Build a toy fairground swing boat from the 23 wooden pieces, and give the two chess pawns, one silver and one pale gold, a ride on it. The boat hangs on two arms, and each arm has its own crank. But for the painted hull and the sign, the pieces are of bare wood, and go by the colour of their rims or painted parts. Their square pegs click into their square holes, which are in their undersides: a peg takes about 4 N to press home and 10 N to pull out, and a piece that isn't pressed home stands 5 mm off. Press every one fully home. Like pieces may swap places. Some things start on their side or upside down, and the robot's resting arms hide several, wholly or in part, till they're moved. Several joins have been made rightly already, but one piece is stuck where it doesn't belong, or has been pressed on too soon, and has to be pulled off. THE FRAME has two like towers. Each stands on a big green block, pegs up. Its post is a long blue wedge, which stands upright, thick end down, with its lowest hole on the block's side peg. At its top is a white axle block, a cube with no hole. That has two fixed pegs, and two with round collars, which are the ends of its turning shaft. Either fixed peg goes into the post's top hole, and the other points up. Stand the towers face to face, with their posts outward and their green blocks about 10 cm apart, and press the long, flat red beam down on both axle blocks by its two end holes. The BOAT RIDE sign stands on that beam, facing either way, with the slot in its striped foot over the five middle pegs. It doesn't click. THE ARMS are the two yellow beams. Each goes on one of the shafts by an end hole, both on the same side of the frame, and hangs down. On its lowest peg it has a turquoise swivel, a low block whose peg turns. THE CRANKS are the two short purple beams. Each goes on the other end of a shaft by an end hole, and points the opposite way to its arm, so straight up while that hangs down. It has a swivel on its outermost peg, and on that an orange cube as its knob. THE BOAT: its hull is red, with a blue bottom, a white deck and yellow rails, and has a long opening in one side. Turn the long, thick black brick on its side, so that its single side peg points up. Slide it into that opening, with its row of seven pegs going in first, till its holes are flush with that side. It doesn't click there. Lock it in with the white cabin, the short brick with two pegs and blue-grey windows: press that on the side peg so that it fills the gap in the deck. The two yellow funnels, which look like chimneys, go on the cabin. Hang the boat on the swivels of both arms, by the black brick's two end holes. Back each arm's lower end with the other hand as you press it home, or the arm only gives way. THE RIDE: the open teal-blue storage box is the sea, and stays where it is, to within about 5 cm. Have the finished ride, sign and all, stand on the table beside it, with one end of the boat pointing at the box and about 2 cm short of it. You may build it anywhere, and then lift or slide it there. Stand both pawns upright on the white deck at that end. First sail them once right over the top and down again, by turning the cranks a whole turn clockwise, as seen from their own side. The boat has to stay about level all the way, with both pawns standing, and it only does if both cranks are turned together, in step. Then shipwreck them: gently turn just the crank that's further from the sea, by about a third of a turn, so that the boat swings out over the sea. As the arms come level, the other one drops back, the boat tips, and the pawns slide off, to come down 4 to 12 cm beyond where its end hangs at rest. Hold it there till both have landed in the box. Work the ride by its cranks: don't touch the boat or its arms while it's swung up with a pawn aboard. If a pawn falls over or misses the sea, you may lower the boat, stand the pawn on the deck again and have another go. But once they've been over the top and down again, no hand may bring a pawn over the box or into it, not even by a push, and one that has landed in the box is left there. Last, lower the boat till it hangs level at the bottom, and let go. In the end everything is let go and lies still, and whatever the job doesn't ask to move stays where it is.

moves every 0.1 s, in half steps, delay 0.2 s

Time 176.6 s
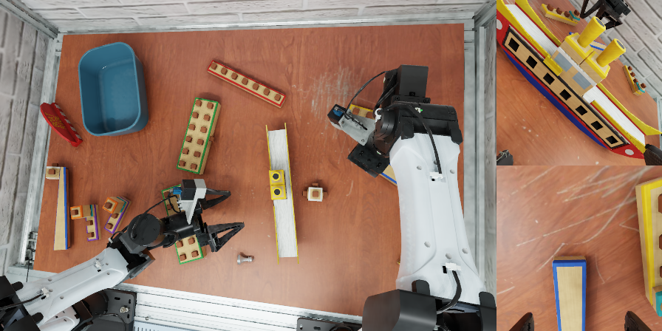C579 R544662276503600503561496579067 L470655243590530531543438434093

R491508489494496506500
R491508489494496506500
R491508489494496506500
R491510489494496506500
R491510489494496506500
R491508491494496506500
R493508490494498506500
R493508490496498506500
R493508492496498506500
R493508492496498506500
R493508490496498506500
R493508490496498506500
R493508490496498506500
R493508490496498506500
R491506491496498506500
R493506492496498504500
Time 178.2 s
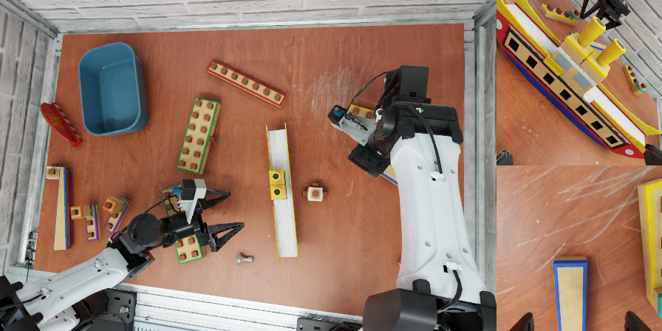C579 R544662276502600502560497580067 L470655243590530531543438434093

R496502494
R496502496
R496502496
R496502498
R496512496
R498520496
R498534496
R498538498
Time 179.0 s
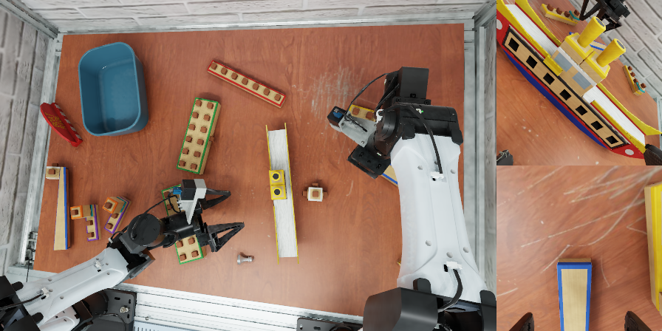C579 R544663276501600502560498580067 L470655243590530531543438434093

R498536502
R498532502
R498526504
R498524504
R498522502
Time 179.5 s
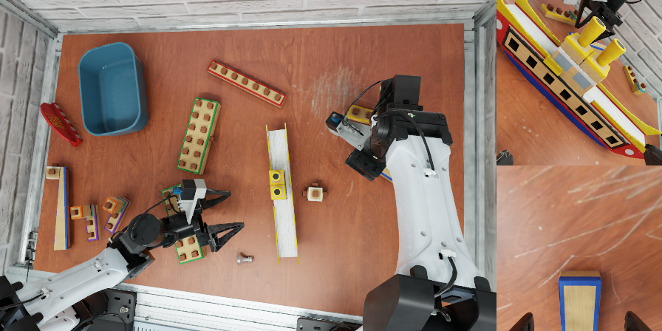C579 R543669274500600500560500580067 L470655243590530531543438434093

R498522500
R498520500
R498516500
R498514500
R498512498
